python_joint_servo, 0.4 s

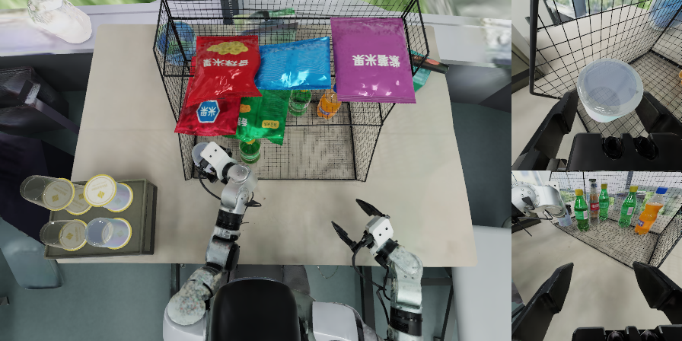R joints 29 -46 -35 -24 45 17 52, 214 -229 116, 74 58 -34, 62 -79 -1, 81. L joints -54 -11 5 28 -20 24 78, 395 141 63, 52 68 -51, 78 -62 -3, 68. Camera 136 -3 843, 26 0 -96, -3 -100 -1
right.servo_j([0.511, -0.809, -0.612, -0.425, 0.779, 0.294, 0.906])
right.gripper.move(0.081)
left.servo_j([-0.938, -0.187, 0.081, 0.491, -0.352, 0.412, 1.358])
left.gripper.move(0.068)

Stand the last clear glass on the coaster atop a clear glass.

right.gripper.move(0.082)
left.servo_j([-0.918, -0.183, 0.064, 0.416, -0.371, 0.460, 1.353])
left.gripper.move(0.056)
